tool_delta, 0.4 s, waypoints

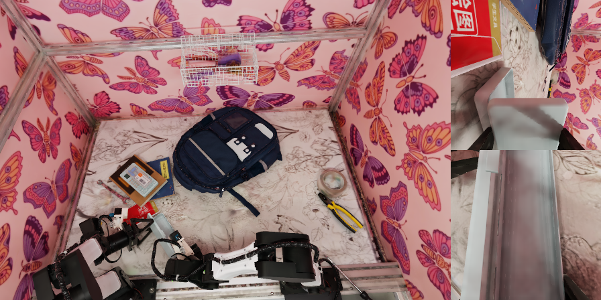R -182 962 187, -51 75 42, 78 19 60, 67. L -295 927 282, 76 36 54, 28 -93 23, 59. Camera 983, -2 84 54, 100 3 0

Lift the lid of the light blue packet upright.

R500501497508498506497 L499499497489501502495
